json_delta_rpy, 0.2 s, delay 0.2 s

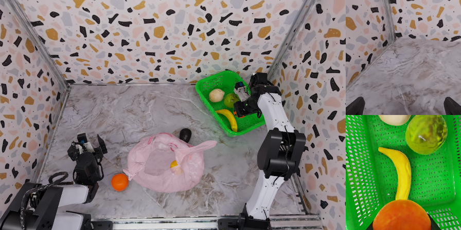R 468 -346 135, 33 8 -94, 28 -96 1, 49. L 332 335 122, 91 37 -18, 36 -93 -9, 94. Camera -82 -14 924, 56 -2 -83, -2 -100 1

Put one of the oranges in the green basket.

{"right": {"position": {"x": 18.8, "y": -12.6, "z": -30.7}, "rotation": {"roll": 0.0, "pitch": -0.2, "yaw": -0.5}, "grip": 0.09}}
